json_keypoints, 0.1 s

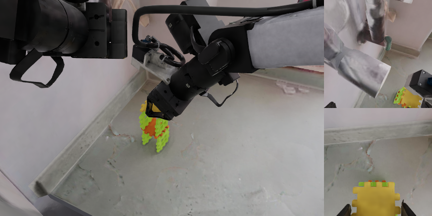R 301 71 144, 30 55 -78, 87 -49 -1, 54. L 274 170 314, 84 -1 -55, -2 -100 -1, 92. Camera -67 40 494, 71 4 -70, 4 -100 -2
{"right": {"points": [264.8, 5.2, 237.6, 268.4, 89.6, 144.6, 333.0, 53.2, 143.6]}, "left": {"points": [173.9, 171.7, 380.1, 273.1, 114.4, 313.7, 275.6, 226.2, 315.2]}}

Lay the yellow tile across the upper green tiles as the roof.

{"right": {"points": [267.1, 6.2, 236.2, 274.4, 89.3, 143.2, 334.3, 55.1, 142.9]}, "left": {"points": [173.9, 171.7, 380.0, 273.1, 114.4, 313.7, 275.7, 226.1, 315.2]}}
